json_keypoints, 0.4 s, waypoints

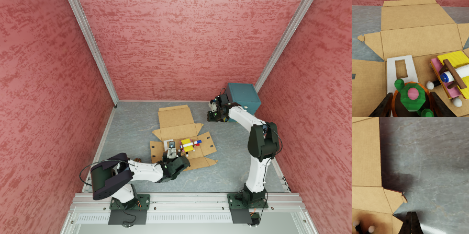R 474 -158 112, 38 31 -87, 18 -95 -26, 0. L 249 90 83, 87 -2 -49, -2 -100 2, 52. Camera -130 85 869, 64 -2 -77, -1 -100 2
{"right": {"points": [428.0, -195.0, 216.3, 471.7, -148.7, 114.2, 475.3, -167.7, 109.0]}, "left": {"points": [144.0, 92.5, 141.4, 247.9, 53.9, 83.3, 249.1, 125.4, 81.9]}}

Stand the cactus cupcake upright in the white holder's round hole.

{"right": {"points": [427.8, -194.9, 216.1, 471.7, -148.6, 114.0, 475.2, -167.6, 108.8]}, "left": {"points": [143.1, 96.0, 129.4, 249.4, 62.1, 73.2, 248.7, 131.4, 72.8]}}
